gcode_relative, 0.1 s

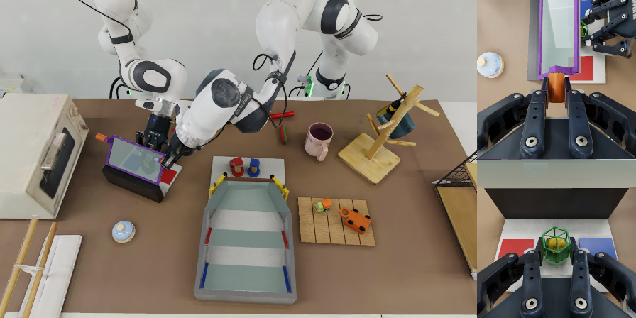R 479 -301 42, 73 -31 -62, -39 -92 -1, 36. L 554 -205 150, -6 -52 -85, -91 38 -17, 20. Camera 1060 -9 886, -58 1 -82, 1 100 1

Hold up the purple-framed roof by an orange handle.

T1 G91 G1 X0.0 Y0.0 Z0.0 A0.0 B0.0 C0.0 S6.0
T2 G91 G1 X0.0 Y0.0 Z0.0 A0.0 B0.0 C0.0 S0.0
